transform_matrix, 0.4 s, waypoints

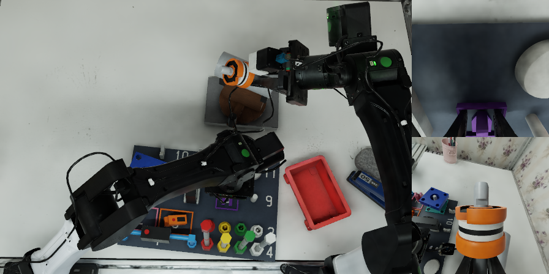R 345 -114 298, 19 83 -52, 96 -5 27, 14. L 203 -79 20, -1 0 -100, -9 -100 1, 28. Camera -23 -23 990, 34 0 -94, 1 -100 1
right matrix: -0.197 0.963 0.185 0.345 0.554 -0.046 0.831 -0.114 0.809 0.266 -0.525 0.298; gripper: 0.014
left matrix: 0.995 -0.094 -0.012 0.203 -0.094 -0.996 -0.004 -0.079 -0.012 0.005 -1.000 0.020; gripper: 0.028

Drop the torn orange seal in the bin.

right matrix: -0.196 0.963 0.184 0.345 0.554 -0.046 0.831 -0.114 0.809 0.265 -0.525 0.297; gripper: 0.000
left matrix: 0.991 -0.135 0.011 0.229 -0.129 -0.966 -0.225 -0.065 0.041 0.222 -0.974 0.124
